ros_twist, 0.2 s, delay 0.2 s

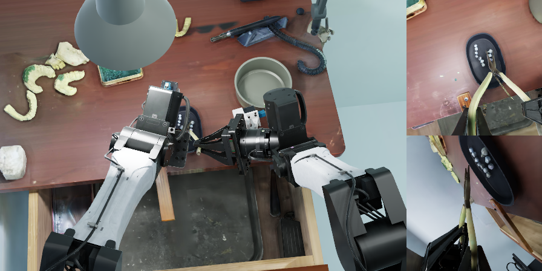R 414 1 84, 22 91 -35, -59 -17 -79, 8. L 424 68 87, 40 -11 -91, -30 -95 -1, 10. Camera 3 42 1119, 38 -4 -92, -11 -99 0

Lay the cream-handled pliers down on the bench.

right_twist: {linear: {x: 0.003, y: 0.003, z: 0.001}, angular: {x: 0.01, y: 0.00, z: 0.00}}
right_gripper: {position: 0.000}
left_twist: {linear: {x: 0.000, y: 0.000, z: 0.000}, angular: {x: 0.00, y: 0.00, z: 0.00}}
left_gripper: {position: 0.000}
